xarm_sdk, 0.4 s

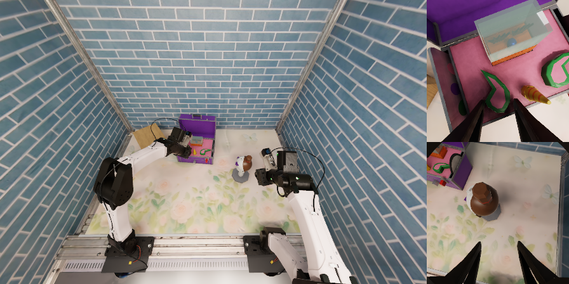R 259 -296 196, 56 12 -82, 21 -98 0, 59. L 459 93 91, 48 -21 -85, -43 -90 -2, 47. Camera -54 -58 801, 64 -1 -77, -1 -100 1
right.set_servo_cartesian([258.9, -296.1, 195.6, -179.9, -35.0, 12.3])
right.set_gripper_position(555)
left.set_servo_cartesian([459.1, 93.3, 91.3, -178.9, -31.5, -25.7])
left.set_gripper_position(436)

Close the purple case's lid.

right.set_servo_cartesian([259.2, -296.0, 195.8, -179.9, -35.0, 12.4])
right.set_gripper_position(557)
left.set_servo_cartesian([492.9, 78.8, 196.9, -175.1, -45.0, -23.9])
